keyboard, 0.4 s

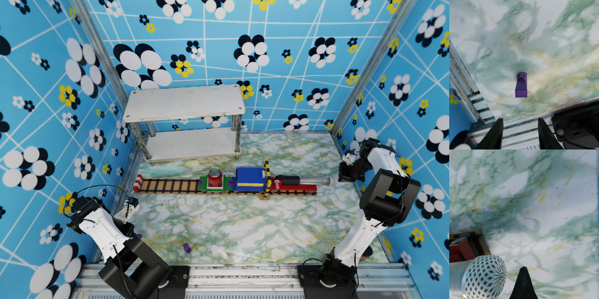R 522 814 485, -14 98 13, 95 17 -26, 0. L -375 785 242, 4 99 13, 94 1 -33, 39. Camera 894, -1 77 64, 100 1 0

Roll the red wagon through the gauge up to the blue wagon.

R> a2 s1 L> x1
